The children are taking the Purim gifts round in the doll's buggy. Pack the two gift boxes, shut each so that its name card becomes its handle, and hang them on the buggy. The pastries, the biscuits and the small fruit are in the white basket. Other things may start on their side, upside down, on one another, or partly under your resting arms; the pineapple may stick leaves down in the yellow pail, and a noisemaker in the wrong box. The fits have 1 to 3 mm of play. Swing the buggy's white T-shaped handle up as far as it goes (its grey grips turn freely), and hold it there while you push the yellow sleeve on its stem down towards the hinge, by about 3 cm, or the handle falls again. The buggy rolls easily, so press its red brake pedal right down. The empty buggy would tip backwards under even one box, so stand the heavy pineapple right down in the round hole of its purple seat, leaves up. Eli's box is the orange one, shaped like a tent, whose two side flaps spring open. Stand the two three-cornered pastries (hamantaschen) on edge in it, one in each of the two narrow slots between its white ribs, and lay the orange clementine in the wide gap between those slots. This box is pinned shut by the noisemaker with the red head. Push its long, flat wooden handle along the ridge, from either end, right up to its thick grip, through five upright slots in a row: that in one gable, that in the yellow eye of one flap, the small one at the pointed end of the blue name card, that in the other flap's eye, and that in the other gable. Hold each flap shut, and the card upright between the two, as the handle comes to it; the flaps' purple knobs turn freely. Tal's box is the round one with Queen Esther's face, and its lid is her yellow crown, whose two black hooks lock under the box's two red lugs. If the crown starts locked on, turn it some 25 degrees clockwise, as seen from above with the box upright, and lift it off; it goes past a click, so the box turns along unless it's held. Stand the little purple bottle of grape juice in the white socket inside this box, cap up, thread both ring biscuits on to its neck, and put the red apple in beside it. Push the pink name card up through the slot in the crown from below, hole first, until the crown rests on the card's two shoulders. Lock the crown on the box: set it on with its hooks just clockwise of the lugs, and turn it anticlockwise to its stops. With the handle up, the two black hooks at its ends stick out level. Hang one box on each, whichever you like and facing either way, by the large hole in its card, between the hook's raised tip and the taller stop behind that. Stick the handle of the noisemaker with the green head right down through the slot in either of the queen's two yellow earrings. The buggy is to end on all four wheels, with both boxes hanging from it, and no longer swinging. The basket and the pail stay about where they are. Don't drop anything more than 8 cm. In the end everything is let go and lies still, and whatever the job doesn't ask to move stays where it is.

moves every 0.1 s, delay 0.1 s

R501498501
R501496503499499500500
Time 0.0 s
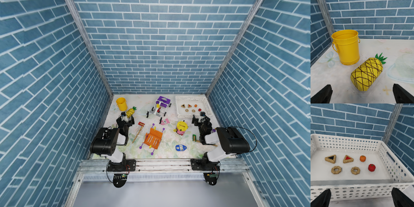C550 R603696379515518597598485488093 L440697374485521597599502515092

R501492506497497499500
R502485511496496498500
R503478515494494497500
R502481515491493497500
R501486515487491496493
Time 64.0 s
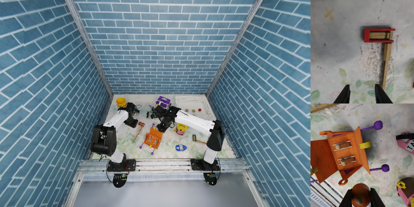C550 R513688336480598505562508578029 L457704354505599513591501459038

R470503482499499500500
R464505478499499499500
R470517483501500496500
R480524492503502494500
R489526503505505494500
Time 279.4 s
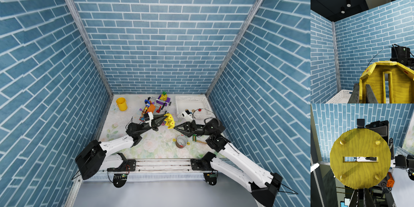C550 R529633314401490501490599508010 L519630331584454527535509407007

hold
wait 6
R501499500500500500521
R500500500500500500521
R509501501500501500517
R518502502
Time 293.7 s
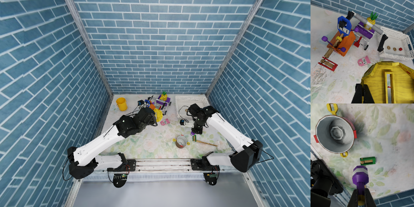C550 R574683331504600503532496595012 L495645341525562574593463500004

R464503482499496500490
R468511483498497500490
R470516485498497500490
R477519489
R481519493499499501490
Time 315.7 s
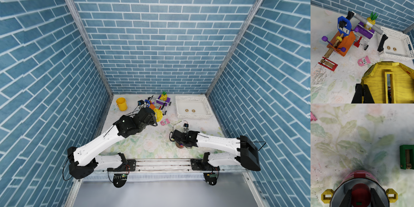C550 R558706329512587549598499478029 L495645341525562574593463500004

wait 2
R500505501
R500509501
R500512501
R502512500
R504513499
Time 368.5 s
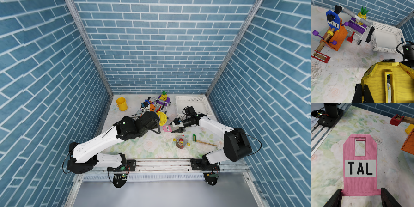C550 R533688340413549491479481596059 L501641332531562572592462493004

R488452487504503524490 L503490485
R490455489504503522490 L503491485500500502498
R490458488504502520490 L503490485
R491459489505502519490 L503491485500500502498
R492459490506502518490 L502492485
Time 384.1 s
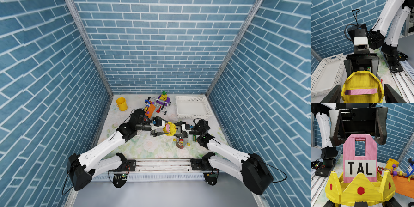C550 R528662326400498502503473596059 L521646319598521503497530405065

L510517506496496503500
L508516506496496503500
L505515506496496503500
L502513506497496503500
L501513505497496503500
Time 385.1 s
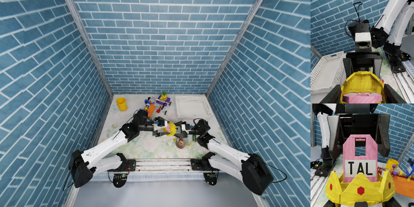C550 R528662326400498502503473596059 L524649321597523506499528404065

hold
hold
hold
L500499500501501500476
L500499500501501500476
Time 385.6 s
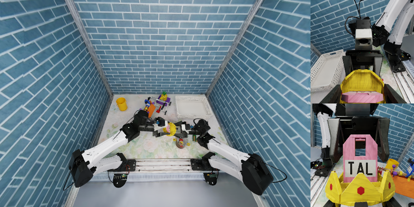C550 R528662326400498502503473596059 L524650321597524506500526404060

L500499500501501500486
L500499499501501500493
L500499499500501500493
L500499499500501500493
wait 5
R500500500500500500515
R500500500500500501515
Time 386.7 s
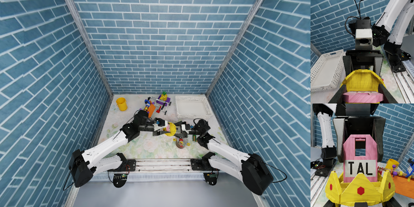C550 R528662326400498502502473596061 L524650321597524506500527404048

R511501500500500500511
R522501500 L500498501
R536503499498500500500 L500497502
R543507496494500499500
R535511493492499499500 L500502500
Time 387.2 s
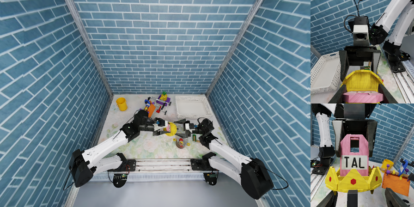C550 R535660328400497506506470595073 L525650321597523505499527404048

R521514493484499499500 L499503499
R510519494476499500500
R507521499471502501500
R507522504469505501500
R507521505468506501500
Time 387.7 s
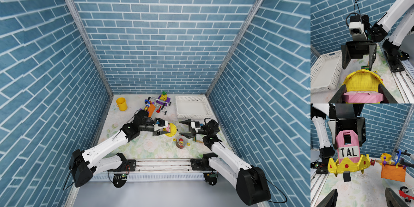C550 R543662329401498510511484598073 L524650320597524505498527404048

R507519508468507501500
R508521509467508501495
R508522509466509501495
R508522509466509501495
R508521509467509501500
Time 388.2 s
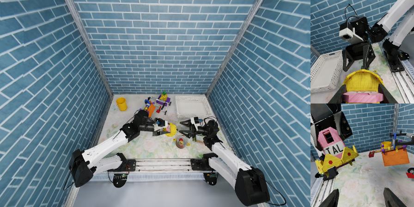C550 R545666333402501519519516597068 L524650320597524505498526404048

R508521509467509501500
R508519509468509501500 L500498501
R508516509469510501500 L500498501
R508515509470510501500
R508515507470510502495
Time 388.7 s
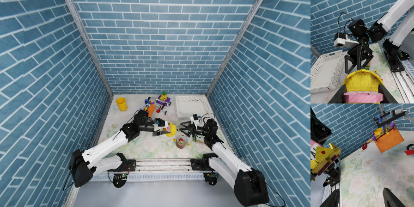C550 R547671337405509528529547583067 L524650320597524505498527404048

R509516506470510502495
R509516504470510503500
R509515504470511503500
R509514502471511503500
R510514501471511503500
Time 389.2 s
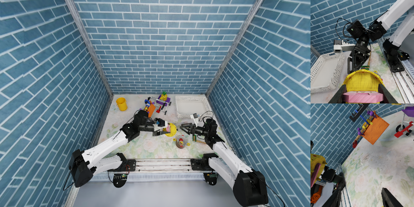C550 R550676340409518536538571559062 L524650320597524505498527404048

R510513500473511503500
R509513499475510503500
R508512498479509503500
R507510497480508503494
R508509497480509503494
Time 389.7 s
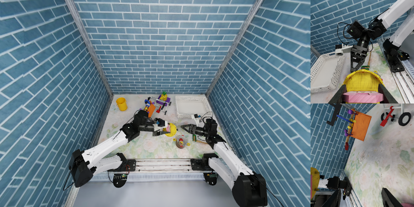C550 R553680341413527541542585532061 L524650320597524505499527404048

R507508497481508503500
R506507497486506502500
R503505497491504502500
R502503497495502501500
R501501497497501501500
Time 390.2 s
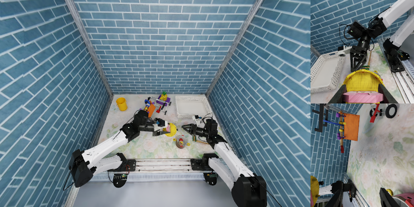C550 R555682340416532543542589515057 L524650320597524505499527404048

R501501497
R500501497
R500500498
hold
hold
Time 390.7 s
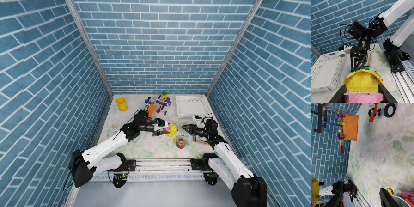C550 R555682340416533543542590513057 L524650320597524505499527404048

R503504499492503501500
R506507498486506502500
R508509498480509503500
R509510499478511503500
R509512498476512502500
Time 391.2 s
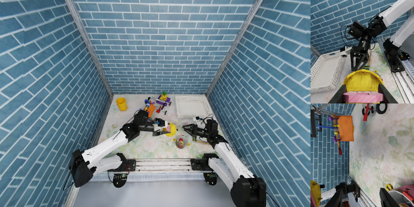C550 R557684340418537543540591499057 L524650320597524505499527404048

R510513498475513502500
R510515497474513502494
R511516496474514502494
R511516494474514502495
R510516493474514501500
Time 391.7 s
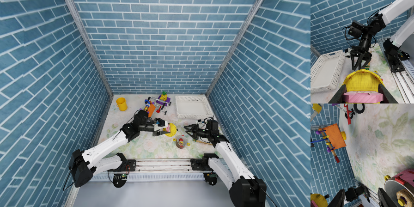C550 R560687338423546544535588468051 L524650320597524505499527404048

R510515491475514501500 L504500501499498500490
R510516490475515501500 L506500501498496501490
R511517489474515501500 L513506503496491503504
R511517488474516501500 L520512504494486505500
R511515487475516501495 L525519507491482507490
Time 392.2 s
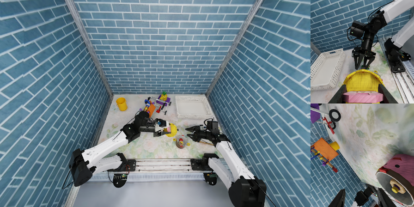C550 R564692335429557541525575439050 L526651320596526508502524403048

R510515485475516500495 L526522512490478508490
R510516483474516500500 L526522516490475508504
R511515482475516500500 L525520517490474508500
R511516482475516500500 L525520517490474508490
R511516481475517500500 L524521517490473508490
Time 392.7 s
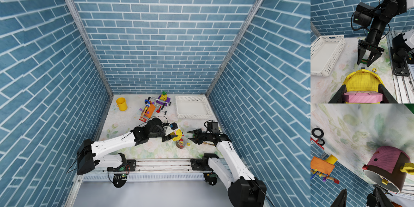C550 R567697331436568536510554416045 L538660319589539523520513403048

R510515481475516500500 L523525516490474509504
R510515481475516500500 L521527514490474509500
R511515481475516500494 L520528513489474510490
R510515480475516499494 L520528512489474510490
R510515479474516500495 L520529511489474510504
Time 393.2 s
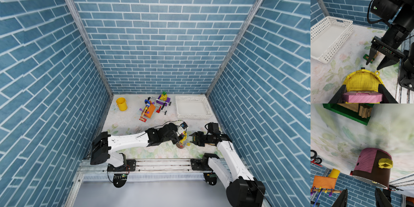C550 R571701325441576529493531405041 L550668322576552540544505410048

R509515479474515500500 L518531510490475511500
R507511483480511500500 L508526508493481509490
R505509485484508499500 L504525507493483509490
R504507487488506499500 L501524506494485508504
R504506489489505499500 L506523505495486508500
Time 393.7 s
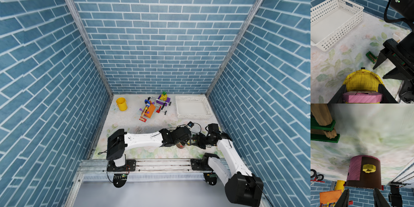C550 R573705321444580521478510403038 L559675324561562549563500422048

R503506490490504499500 L504523503496489508490
R502505491492503499500 L499523502497492507490
R501504492494502499500 L495521502499494506504
R501503492495501499500 L495519502500495505500
R501503492495500499500 L496521502500496505490
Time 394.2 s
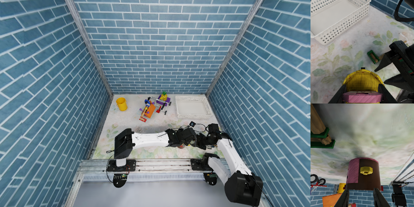C550 R574705320445582519474505404038 L562679324554567551570498428048

R500503493496500499500 L497523502500497506490
R500502495 L497524501500498505504
R500501497 L497522501501498505500
L496519501501498504490
L496518501501498505490
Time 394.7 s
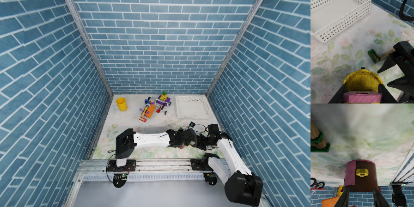C550 R575706318446583516473502404038 L562681325553567552571497430048

L495518501501498505504
L495518501501499505500
L495517501501499505490
L496516500501499505490
L497510500501499504504
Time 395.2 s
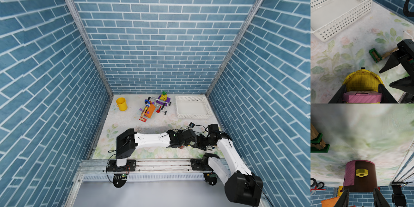C550 R575706318447583516473502404038 L562684325551568552572499431048

L498504500
L498500501500500501490
L498500501
L498500500500500501504
L498500500
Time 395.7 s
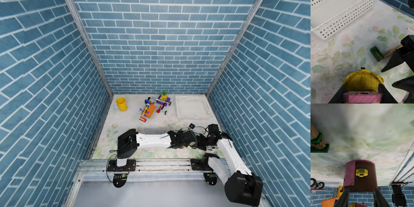C550 R575706318447583516473502404038 L561686325550569553572501431048

L498500500500500500490
hold
L499499500500500500504
L501497501
L501496501500500499490
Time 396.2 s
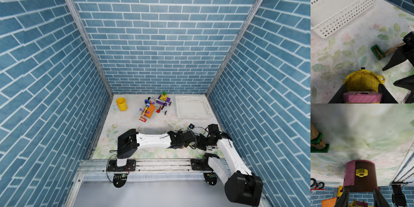C550 R575706318447583516473502404038 L561687325549569553572502431048

L501496500
R496507501500501501500 L501496500500500499504
R492513501 L501496500
R492514500 L501496500500500499490
R493515501500503500500 L501496500
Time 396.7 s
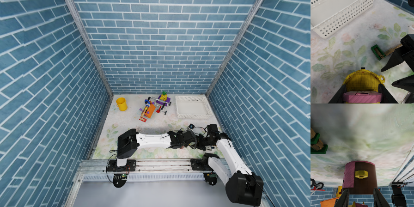C550 R573708318446583515474501403038 L561687325549570553572502431048

R495514503500504500500 L501496500500500499504
R495514503500504500500 L501496500
R496514503500504500500 L502496500500500499490
R497513504500503500500 L502496500
R497512504 L501496500500500499504
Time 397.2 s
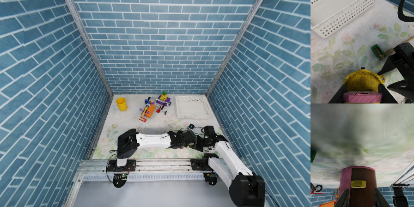C550 R571712318446582516472501404038 L561687325548570553572502431048

R497512503 L501497500
R497512503 L500499500500500499490
R498510502
R500507501 L500499500500500499504
R501505501
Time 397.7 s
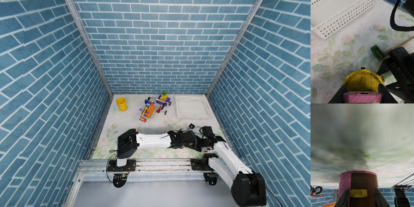C550 R569714319445582517472501404038 L561686325549569553572502431048

R501506499 L500499500500500499490
R501506499
R501506499 L501499500500500499504
R501504499 L500500499
R500502499 L500501499500500500490
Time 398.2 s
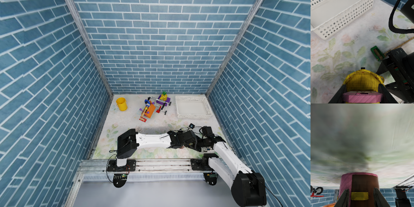C550 R570715319446582517471501404038 L561686325549569553572501431048

hold
L499503500500500501504
L499503500
L499503500500500501490
L499503500
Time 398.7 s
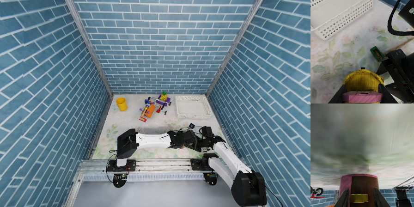C550 R570716319446582517470500405038 L561685325550569553572501431048

L499503500500500501504
L499502500
L499502500500500501490
hold
L499502500500500501504
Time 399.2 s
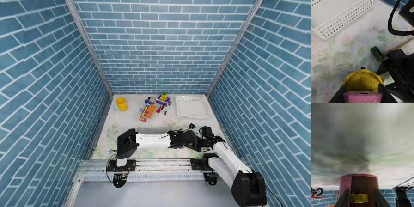C550 R570716319446582517470500404038 L561686325550569553572501431048

hold
L499502500500500501490
hold
L499502500500500501504
hold
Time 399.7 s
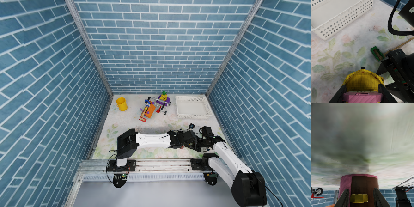C550 R570716319446582517470500404038 L561686325550569553572501431048

L499502500500500501490
hold
R500500500500500500474 L500501500500500500504
R500500500500500500474
R500500500500500500486 L500501500500500500490
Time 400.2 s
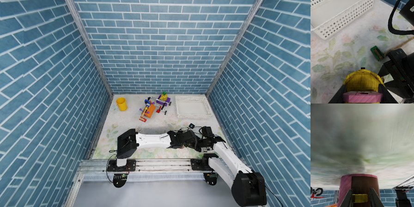C550 R570716319446582517470501404024 L561686325549569553572501431048

R500500500500500500491
R500500500500500500491 L501500500500500500504
R500500500500500500491
L501500500500500500490
L501500500
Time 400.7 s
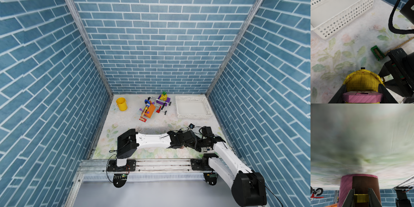C550 R570716319446583517470501404022 L561686325549569553572501431048

L501500501500500500504
L500500501
L500502502500501499490
L499504502500502498490
L499505502500503498504
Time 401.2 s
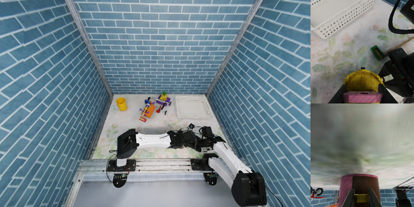C550 R570716319446583517470501404022 L561687325549569553572502431048

L500504501500504498500
L502499501500505496490
L503496501500505495490
L503494501500504496504
L504489501500503496500
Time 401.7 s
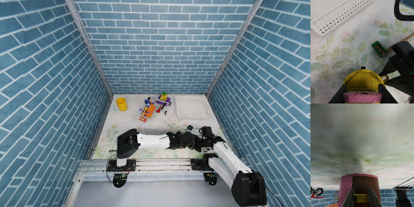C550 R570716319446583517470501404022 L560691325550570552571502429048

L503488501500502496490
L503488501500502496490
L503488501500502496504
L503490501500502496500
L502493500
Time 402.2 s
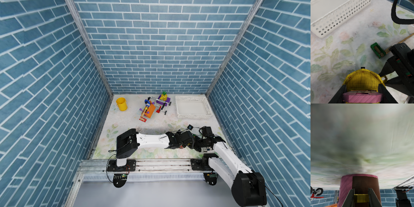C550 R570716319446583517470501404022 L560690325552569551570500428048

L501498499500501499490
L500502499
L499504499500500501504
L499504500
L499503500
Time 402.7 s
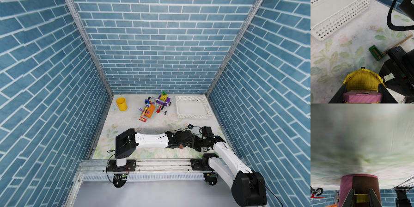C550 R570716319446583517470501404022 L561688325554567550569499428048

L500501500500500501490
hold
L500501500500500501504
L499503499500501501500
L499506498500502501490
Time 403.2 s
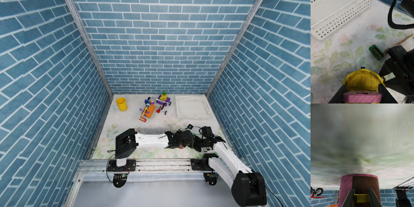C550 R570716319446583517470501404022 L560688325554568550569499428048

L498507496
L497508494501502500504
L498505494
L500501495
L500496497501501498490
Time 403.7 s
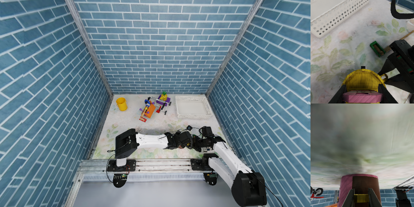C550 R570716319446583517470501404022 L559692324553568550568500427048

L500496497
L500496497501501499504
L500497498
L500497498
L500498498500500499490
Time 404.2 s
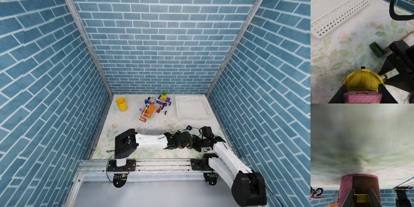C550 R570716319446583517470501404022 L559691324554567550568500426048

L500499498
L500500498500500500504
hold
hold
L500500498499500500490
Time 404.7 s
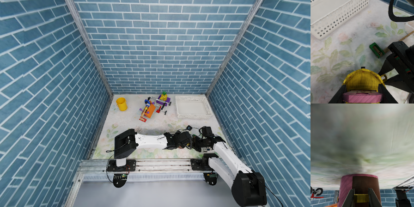C550 R569716319446583517471501404022 L559691324555567551568500426048

hold
L500500499499500500504
L500502498501500499500
L499504498502499497500
L499506498504496495490
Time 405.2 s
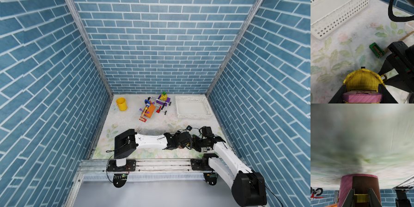C550 R569716319446582517471501404022 L559691324555566551568500426048

L499506499504494494490
L500506501504492494504
L500506502504491495500
L500505504502493496500
L500505505501495498490
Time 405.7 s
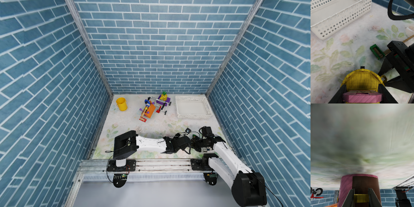C550 R569716319446582517471500404022 L559692322556560557571501430048

L500506505500496499490
L500506505500497499504
L501506505500497499500
L500506504
L500506504501498501490
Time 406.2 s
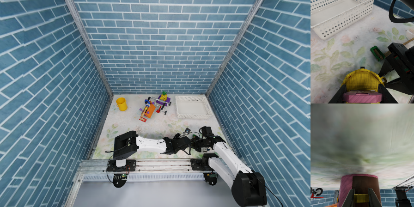C550 R569716319446582517471500404022 L559692322556559559573499432048

L499506503
L499505503501499501504
L499503502
L499501501
L499501501500500501490
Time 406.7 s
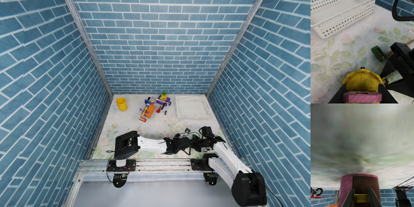C550 R569716319446582517471500404022 L559693323555559560574499433048

hold
L499501501500496501504
L499501500500493501500
L499500501500489500500
L499497501500487500490
